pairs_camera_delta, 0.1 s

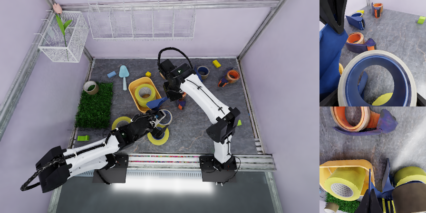R 56 -55 748, -10 29 95, 35 91 -23, 3. L 10 69 745, 69 -33 65, 59 77 -24, 91. Camera 851, -3 -38 -93

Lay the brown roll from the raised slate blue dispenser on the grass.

R: position x=+0 y=+0 z=+0 rotation rx=+0.0 ry=+0.0 rz=-0.1 grip=-3 | L: position x=+3 y=+1 z=-1 rotation rx=-0.1 ry=+0.2 rz=+0.3 grip=+1
